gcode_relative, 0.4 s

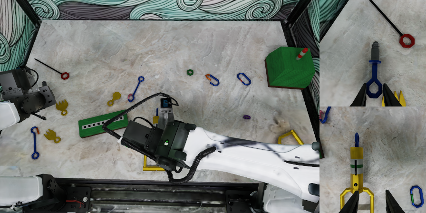R 179 -27 101, 45 -1 -89, 3 -100 2, 39. L 334 419 45, 56 24 -79, 41 -91 1, 25. Camera -2 -18 698, 42 3 -91, 2 -100 -2

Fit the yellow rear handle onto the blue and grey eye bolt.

T1 G91 G1 X1.4 Y-44.4 Z13.3 A-3.6 B2.6 C0.9 S37.7
T2 G91 G1 X7.8 Y-23.8 Z3.8 A-0.8 B-1.0 C-7.8 S0.0
